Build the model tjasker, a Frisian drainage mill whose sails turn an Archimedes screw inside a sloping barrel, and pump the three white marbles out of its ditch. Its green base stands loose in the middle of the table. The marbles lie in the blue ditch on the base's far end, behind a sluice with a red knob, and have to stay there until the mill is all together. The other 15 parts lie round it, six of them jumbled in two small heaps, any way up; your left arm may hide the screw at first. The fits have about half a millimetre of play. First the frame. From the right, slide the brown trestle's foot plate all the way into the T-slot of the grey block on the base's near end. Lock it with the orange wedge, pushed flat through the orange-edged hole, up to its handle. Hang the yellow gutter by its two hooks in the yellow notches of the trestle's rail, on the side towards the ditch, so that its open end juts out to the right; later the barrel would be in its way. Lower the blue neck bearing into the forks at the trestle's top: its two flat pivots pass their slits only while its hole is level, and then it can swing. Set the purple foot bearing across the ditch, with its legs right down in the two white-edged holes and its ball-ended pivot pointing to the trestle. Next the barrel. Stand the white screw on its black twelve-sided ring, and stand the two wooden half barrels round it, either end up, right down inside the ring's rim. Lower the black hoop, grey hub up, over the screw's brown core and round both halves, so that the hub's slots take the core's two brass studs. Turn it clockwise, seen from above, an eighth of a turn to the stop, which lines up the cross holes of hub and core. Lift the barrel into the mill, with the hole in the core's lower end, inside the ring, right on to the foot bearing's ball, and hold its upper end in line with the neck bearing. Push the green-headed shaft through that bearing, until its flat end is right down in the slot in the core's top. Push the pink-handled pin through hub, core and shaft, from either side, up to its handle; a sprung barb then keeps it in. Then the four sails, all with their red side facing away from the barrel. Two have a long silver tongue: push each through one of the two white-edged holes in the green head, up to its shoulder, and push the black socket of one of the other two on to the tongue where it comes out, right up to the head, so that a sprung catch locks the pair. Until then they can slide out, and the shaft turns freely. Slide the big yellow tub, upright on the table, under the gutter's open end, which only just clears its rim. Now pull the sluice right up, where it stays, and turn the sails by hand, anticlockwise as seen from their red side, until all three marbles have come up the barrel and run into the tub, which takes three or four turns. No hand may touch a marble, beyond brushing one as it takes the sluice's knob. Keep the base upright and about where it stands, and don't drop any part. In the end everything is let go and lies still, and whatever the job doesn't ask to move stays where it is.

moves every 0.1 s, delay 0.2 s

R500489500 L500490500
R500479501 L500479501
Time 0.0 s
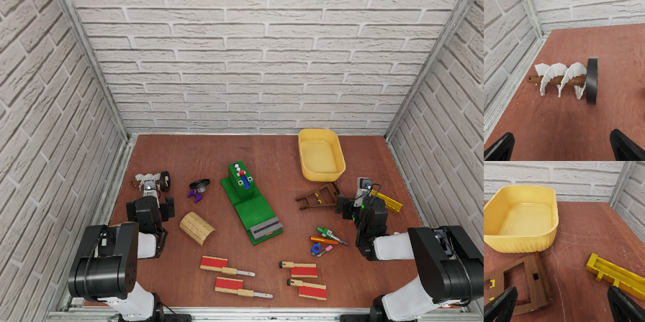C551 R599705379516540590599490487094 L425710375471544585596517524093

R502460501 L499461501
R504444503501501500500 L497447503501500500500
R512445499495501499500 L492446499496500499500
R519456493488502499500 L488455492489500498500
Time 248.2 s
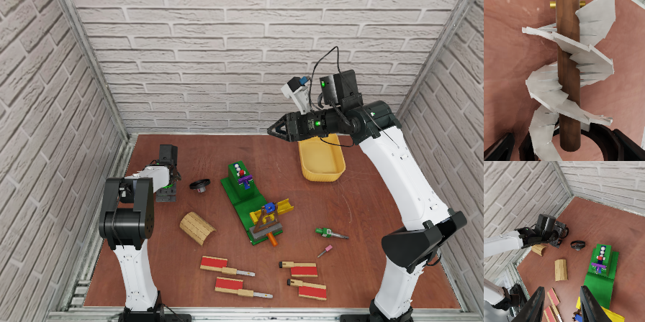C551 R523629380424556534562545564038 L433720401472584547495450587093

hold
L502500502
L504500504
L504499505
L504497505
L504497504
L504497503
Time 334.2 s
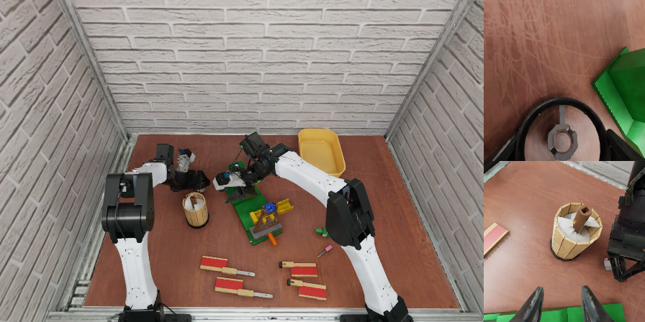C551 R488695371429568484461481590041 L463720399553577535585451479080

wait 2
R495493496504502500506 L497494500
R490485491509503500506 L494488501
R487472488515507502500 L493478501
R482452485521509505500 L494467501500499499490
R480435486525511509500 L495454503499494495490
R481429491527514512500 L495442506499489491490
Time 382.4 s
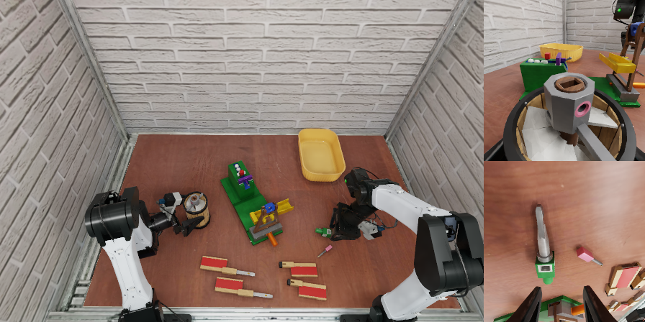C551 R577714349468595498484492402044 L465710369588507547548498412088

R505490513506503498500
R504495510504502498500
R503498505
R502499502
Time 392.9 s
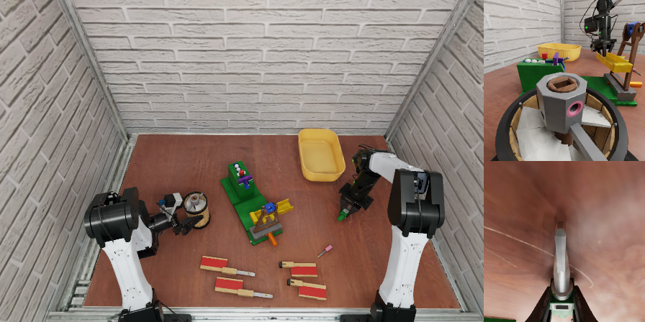C551 R595725372479595477574500433023 L465710368588507546546499411071

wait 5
R498497500503500497500
R497496500506499495500
R497496500511500490500
R497493503517500486500
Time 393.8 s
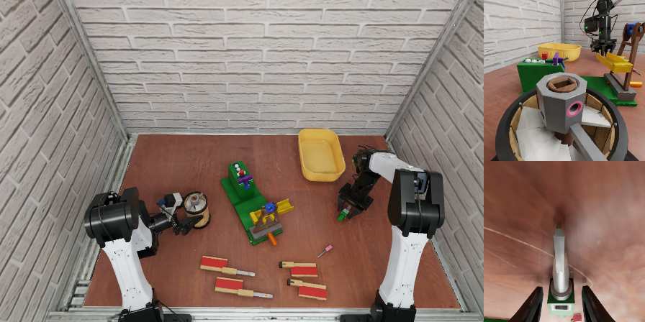C551 R595725372480595477574500433042 L465710368588507546546499411071

R497491509522500483500
R499493513525501482500
R502495516526502481500
R503495517526502481500
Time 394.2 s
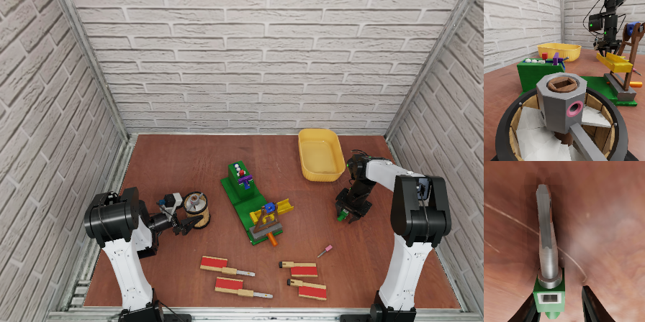C551 R593725368492599485576497435042 L465710368588507546546499411071

R503493519527502481500
R503492520528503481500
R503490520528503481500
R503490519528503482500
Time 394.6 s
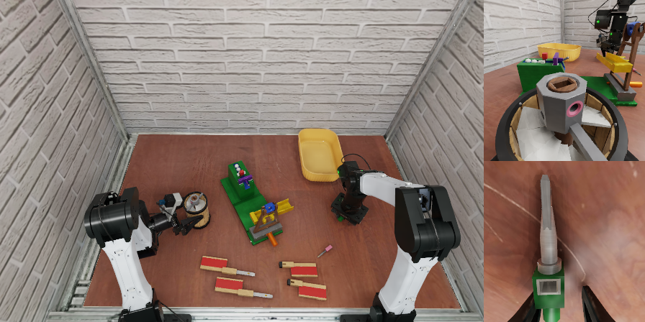C551 R593726366510599503577494436042 L465710368588507546546499411071

R503490519528503482500
R503491518529503482500
R503491517529503482500
R503491516528503482500
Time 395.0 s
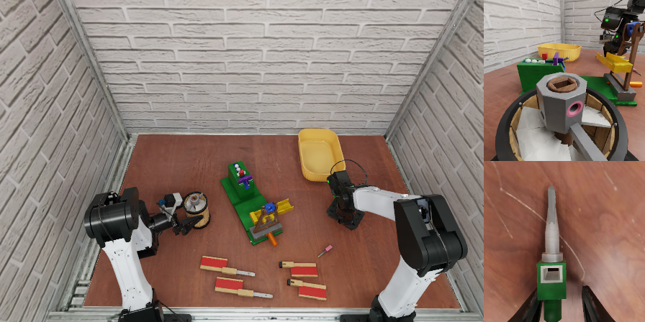C551 R593725367527594522577493436042 L465710368588507546546499411071

R503492514527503483500
R502492512527503483500
R502493510525504485500
R502493510522504487500
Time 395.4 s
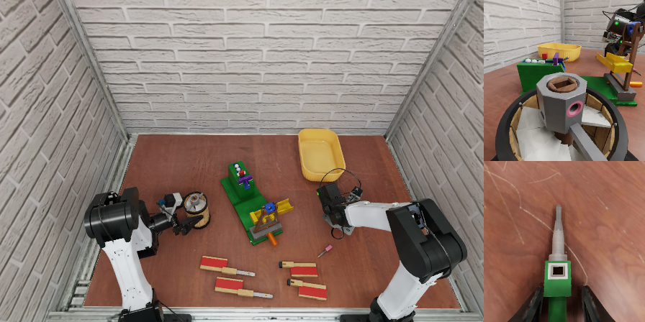C551 R592725368543580542576493436042 L465710368588507546546499411071

R502494509518504491500
R502495507515503493500
R501495506511502496500
R500496505509502498500
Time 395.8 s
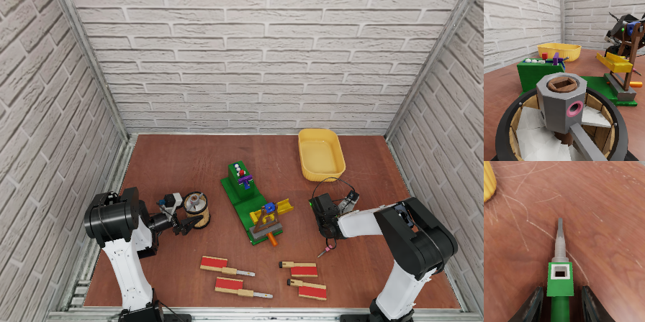C551 R593725369553566553575493434042 L465710368588507546546499411071

R500496504507501499500
R499496503506501499500
R499496503506501499500
R499496503505501500500
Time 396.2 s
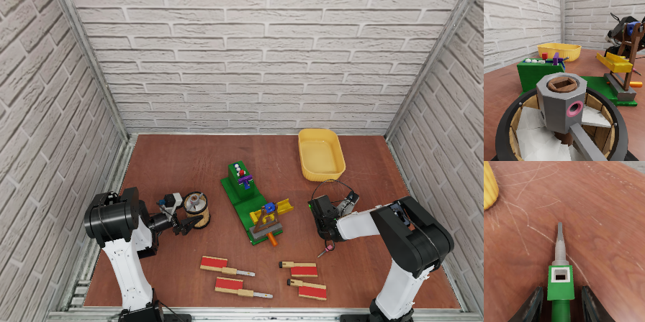C551 R593725369555563555574494433042 L465710368588507546546499411071

R499497502503500500500
R500498501
hold
hold
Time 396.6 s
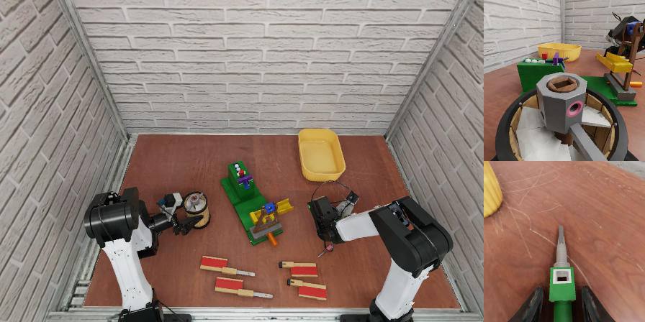C551 R593724370555560557574496433042 L465710368588507546546499411071

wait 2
R502499501500499500500
R504498502500497500500
R504498502
R502497503
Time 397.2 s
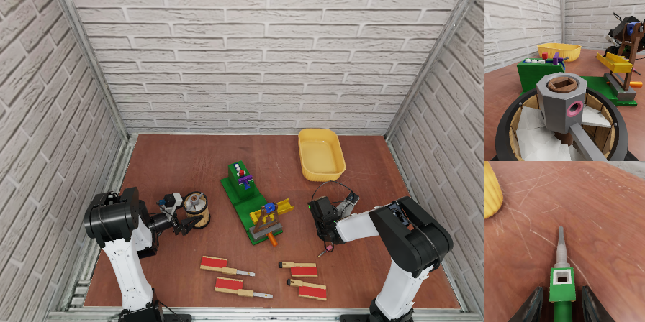C551 R593724370555560558574496433042 L465710368588507546546499411071

R500495505501499502460
R500495505501499503460
R500495504501500503478
R500496504501500502479
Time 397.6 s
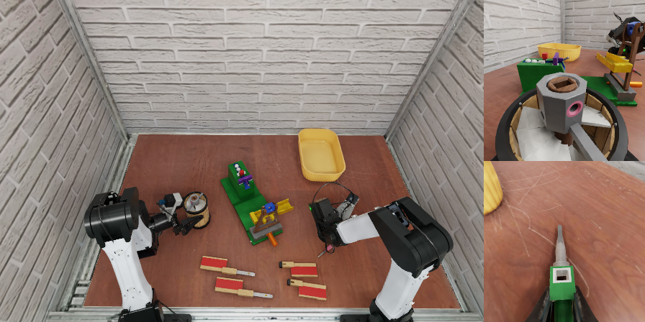C551 R593724369555559559575494435022 L465710368588507546546499411071

R499497503501499502479
R498499502
R499499502
R499499502
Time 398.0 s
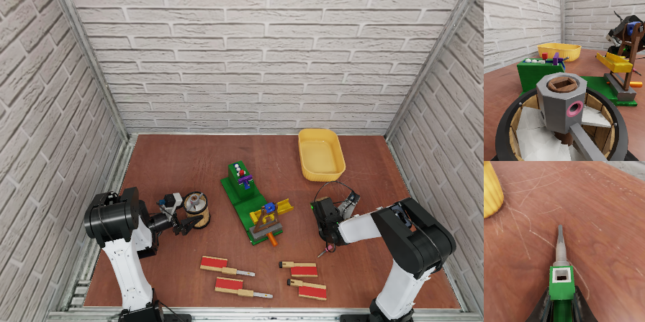C551 R594724370554560559576496435022 L465710368588507546546499411071

hold
hold
hold
R500493500 L500494500
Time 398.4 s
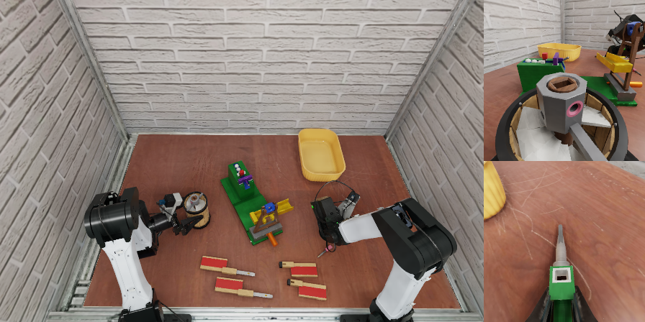C551 R593724370553560559576497435022 L465710368588507546546499411071

R500488500 L499489500
R495477498498498500490 L502478500501501500490
R490469495496496501490 L506469499502502501490
R484466488492492502490 L516468498504505505490
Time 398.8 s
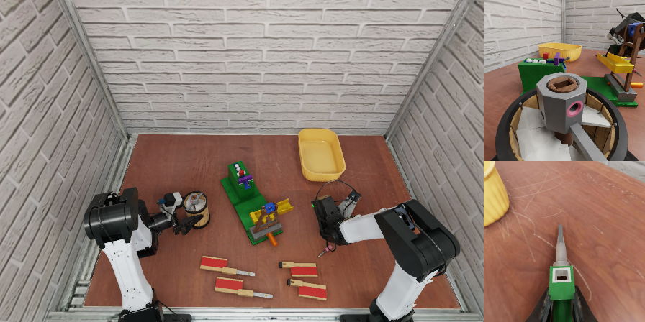C551 R593721371553560560576498435022 L465709369588507547547498412071

R480468480489489502490 L526473498505507507490
R480478475486488501490 L529483498505508508490
R481483469484487500490 L529490497505508509490
R483484464483486500490 L528494495506507510490
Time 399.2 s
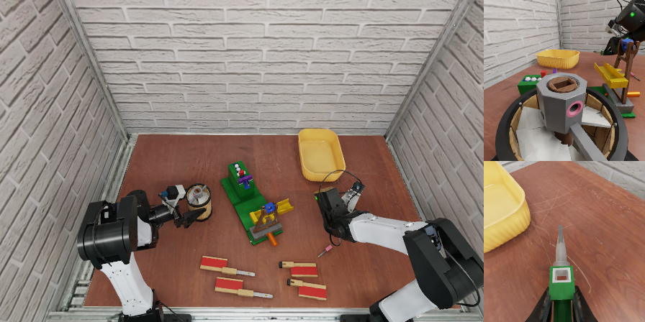C551 R589707370546562564580502440022 L470698369589509544543506410071

R484482462483486501490 L529491494508508511490
R487481460484486501490 L529489492510509512490
R489482457484486501490 L528488491511509512490
R491486455484486500490 L527488489510509511490
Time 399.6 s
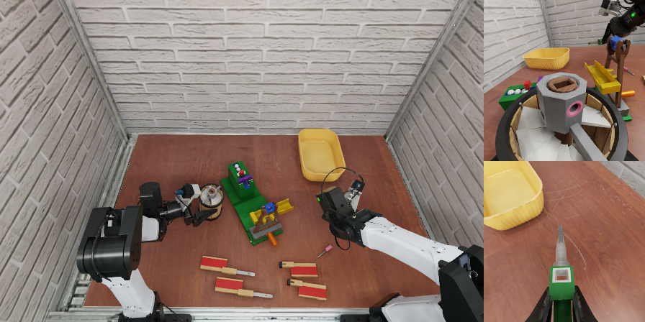C551 R584699362535569563587500451022 L479696368592516537535514407071

R494487452484486500490 L527489486510509511490
R497487451484486500490 L526488484510510511490
R499488451484487500490 L524487483511510510490
R495487451484484500490 L525484483512511511490
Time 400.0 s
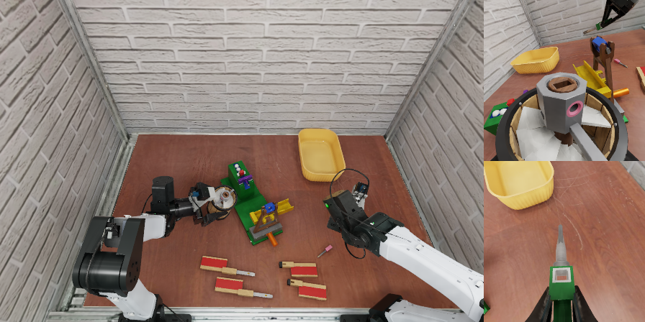C551 R581691350524576560593500462022 L488693365592524530524526406071

R490487452485482500490 L526483483513513511490
R491491460487484499490 L521484487511511509490
R481492473490483498490 L520480496511511509490
R472492483492482498490 L520477503511512510490
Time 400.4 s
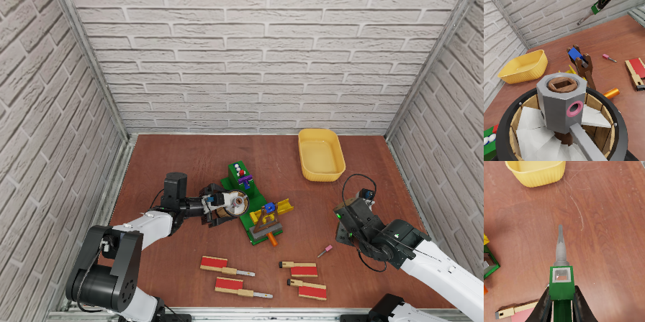C551 R579684338512582556597501477022 L497690361592531523510537408071

R470493490494484498490 L519476506510511508490
R467491494496484499490 L520479509509513508490
R463492495497484499490 L519486511506513509490
R462491496498484499490 L519486513505513509490
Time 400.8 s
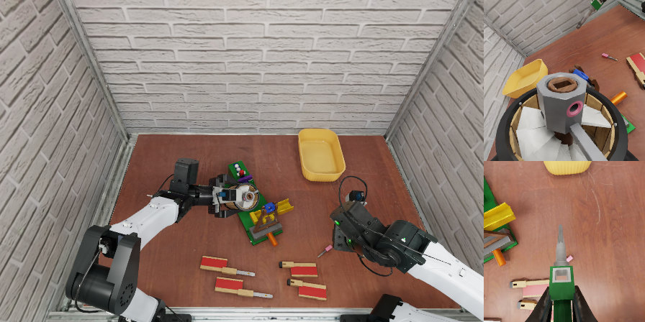C551 R571681334502584554600501494022 L503681364591537518497550413071

R458490495499484500490 L520484511506514508490
R456490494500484501490 L520485507506514508490
R455490494500484502490 L520488505505515507490
R455490494500484502490 L514498500503512505490
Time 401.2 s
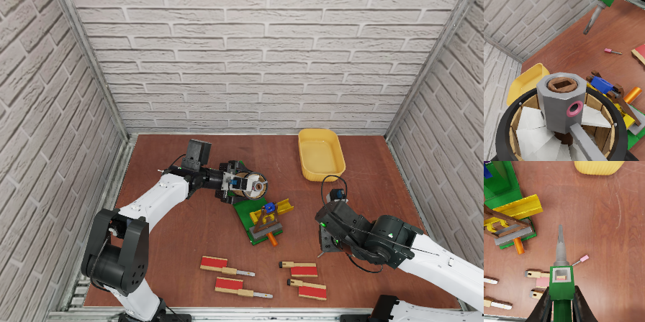C551 R559678333494585552600500510022 L510676371589545512483556419071

R459491494500486502490 L508506495501509503490
R462493493500487502490 L504511492499507502490
R468495494500489502490 L505508494499506501490
R476496495500492501490 L505504496500505500490
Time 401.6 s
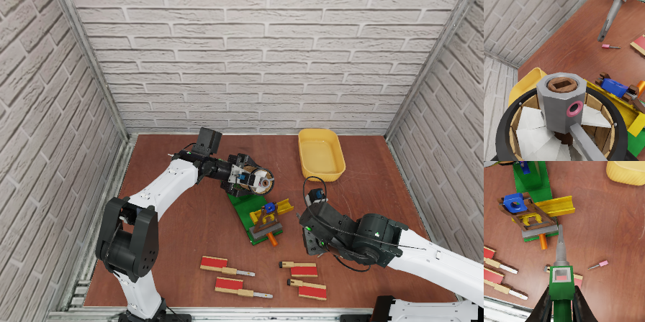C551 R547675331485585551597502525022 L513675373586550506472558424071

R479497498500494501490 L505499497500504498490
R480499500500494501490 L504496497501503497490
R480500501500495501490 L504496497500503497490
R481500501500495501490 L504496497500503497490
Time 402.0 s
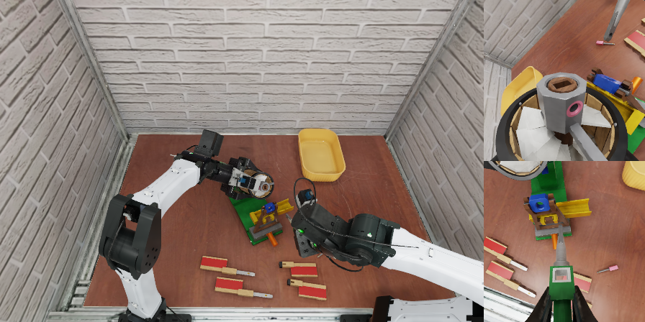C551 R542675330481584550595503532022 L514678373585552504469557424071

R481499501500495501490 L504497497500503497490
R484499500500495501490 L504497497500503497490
R486500502500496501490 L504497497500503497490
R487501503 L504497497500503497490
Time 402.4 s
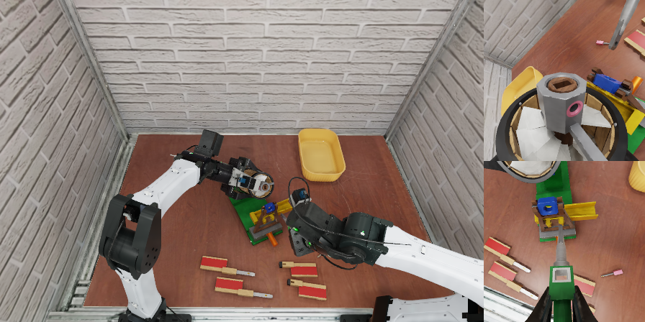C551 R539675331479584550594503534022 L514678373585552504469557424071

R489501503 L504497497500503497490
R491501502 L504497497500503497490
R492500501 L504497497500503497490
R493499500 L503497496499502498490
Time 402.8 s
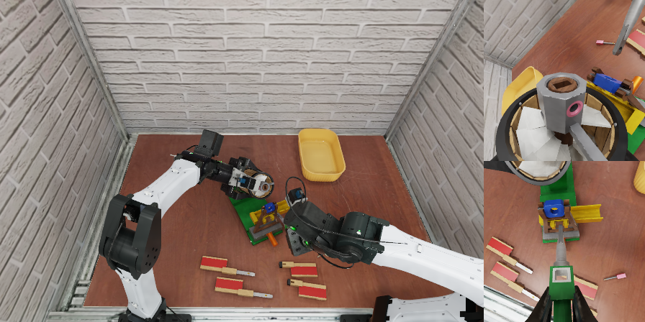C551 R537676332478584550593503536022 L514678373585552504468557424071

R493500501 L503497497
R493500500 L502497498
R494500500 L501498499
R496499500
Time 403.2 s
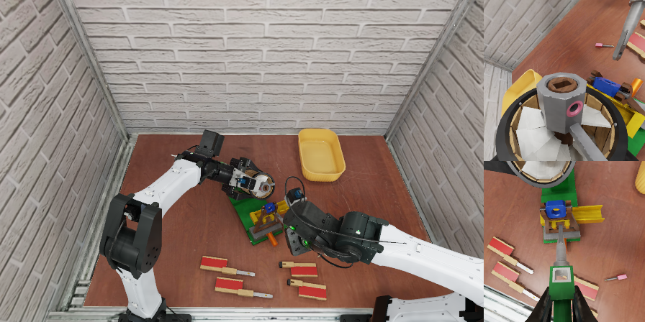C551 R536676332477584550593503537022 L514678372586551502468558425071

R498499500
hold
hold
hold
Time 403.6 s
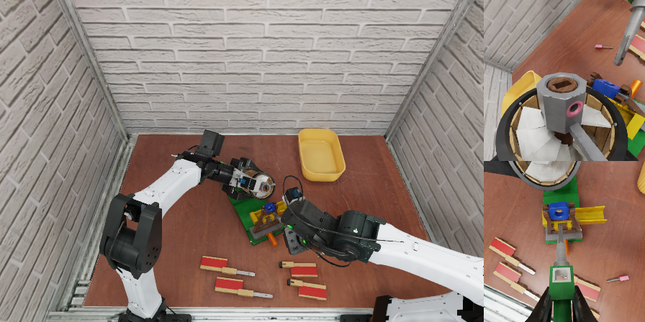C551 R535675332477584549593504537022 L515678372586551502468558425071

L500504502501499500490
L501509504
L502513506502499499490
L502519506
L501522503501499500490
L500522501
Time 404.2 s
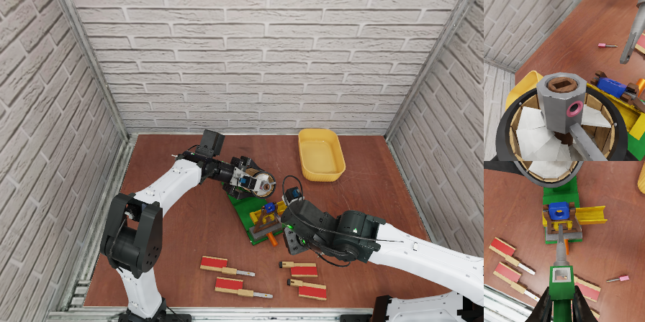C551 R535675332477584549593504537022 L515678374587549503469560426071

L499520500501499501490
L499518501
L499517501
L499517500501499502490
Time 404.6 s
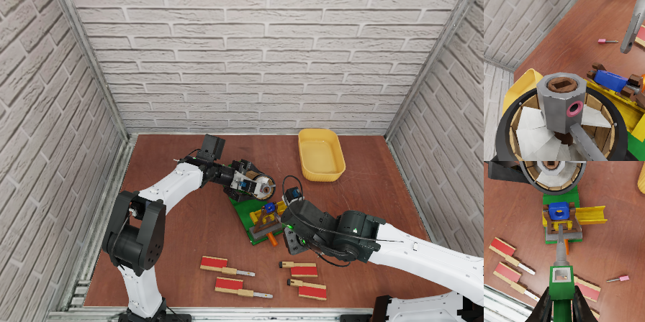C551 R535675332477584549593504537022 L516682374587549504469561427071

L499518500502499503490
L498519500502499503490
L498519500503499503490
L497517501502499503490
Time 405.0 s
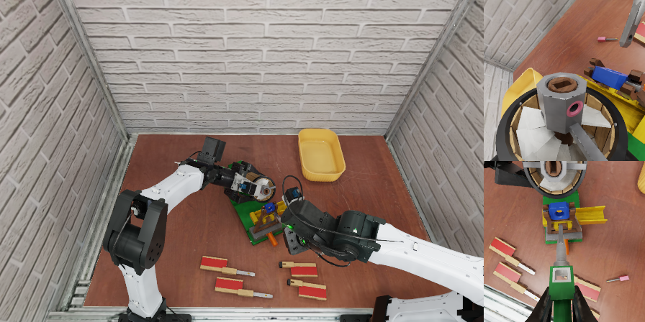C551 R535675332477584549593504537022 L516685374587549504469561427071

L497515501502499503490
L497512502502499503490
L497511501502498503490
L497511501501498503490
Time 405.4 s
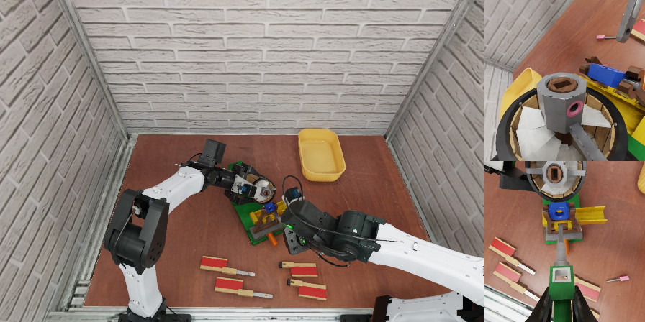C551 R535675332477584549593504537022 L516686374587549504469562428071

L497512501501498503490
L497509500501499503490
L498506500
L499503500
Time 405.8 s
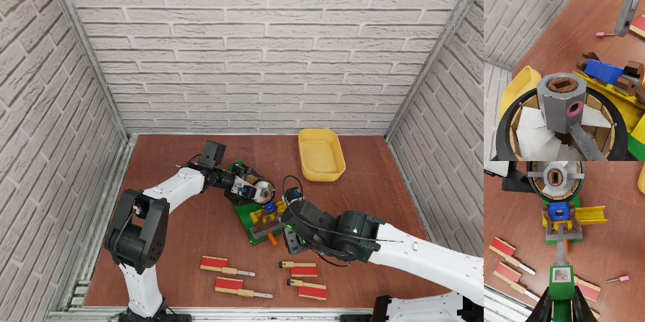C551 R535675332477584549593504537022 L516688374587550505469562428071

L499502500
hold
hold
hold
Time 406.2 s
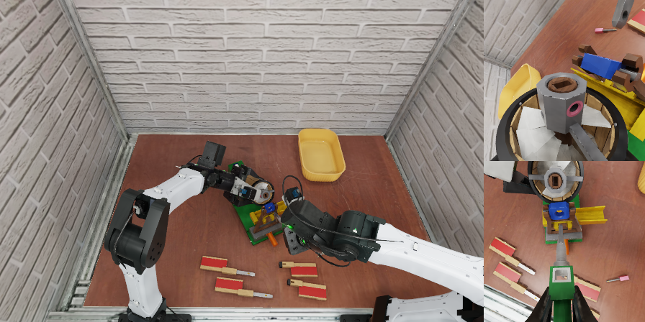C551 R535675332477584549593504537022 L515689374586551506468562429071

L500502500
L500504500501499501490
L500505500
L500505500502499501490
L501503501505499502490
L501503501508499503490
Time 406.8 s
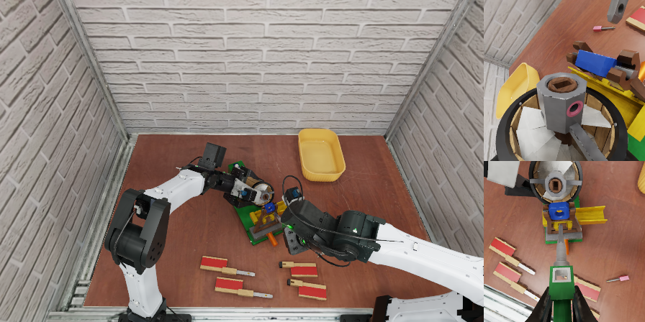C551 R535675332477584549593504537022 L515691374585552506467562429071

L501502500510500503490
L501499500511500503490
L501495502512500503490
L501492503513499502490
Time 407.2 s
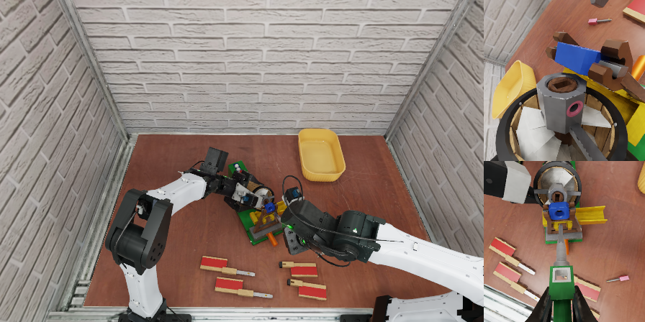C551 R535675332477584549593504537022 L515695373583555508465563431071

L500488504511499501490
L499484504509499500490
L500483505507499499490
L500483503506500498490
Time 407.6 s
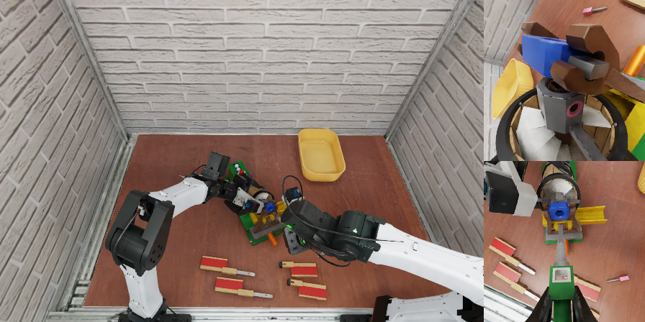C551 R535675332477584549593504537022 L516698372581558511462566435071

L500483503506500498490
L500483502505500498490
L500485502505500498490
L500490502503500499490
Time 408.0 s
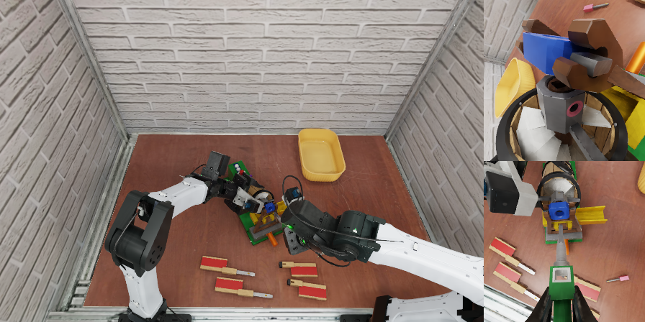C551 R535675332477584549593504537022 L516697373581558513462567437071

L500497501
hold
hold
hold
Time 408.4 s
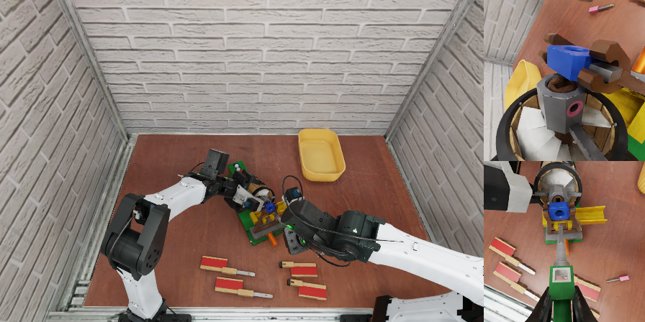C551 R535675332477584549593504537022 L516693373582556515463570439071

L500503501502499501490
L500504502504500501490
L499505503503499501490
L497504505
L497502505
L497503505
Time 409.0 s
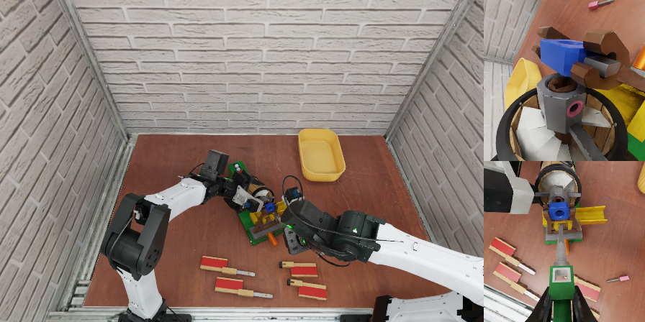C551 R535675332477584549593504537022 L515694374581556517463571441071

L498504506
L497505508
L496506509
L496507510
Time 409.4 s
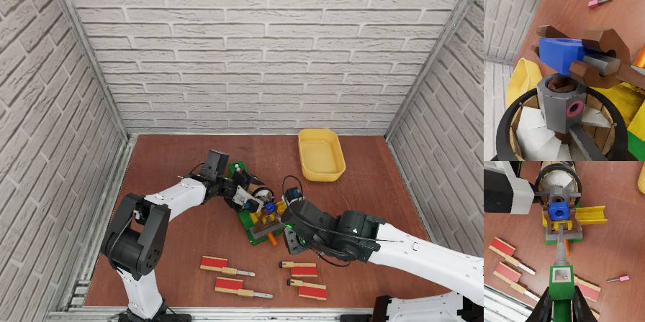C551 R535675332477584549593504537022 L515694374581556517462572442071

L497508511
L496508513
L495507514
L494507514
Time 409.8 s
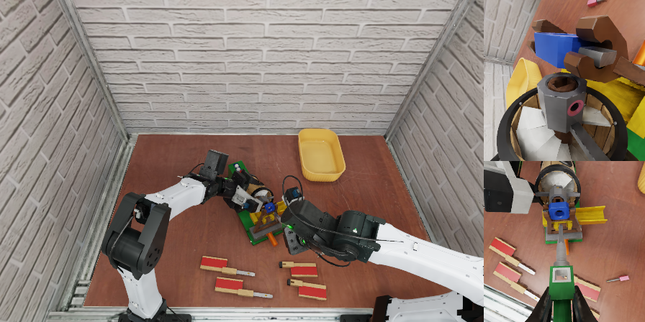C551 R535675332477584549593504537022 L515695375581556516462572442071

L494507514
L495506512
L495505510
L496505508
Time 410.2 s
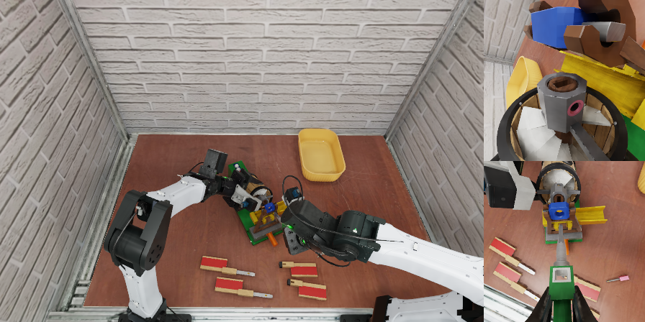C551 R535675332477584549593504537022 L514696376581556517462572443071

L496504508
L496504508
L496505508
L496505508
L497504508
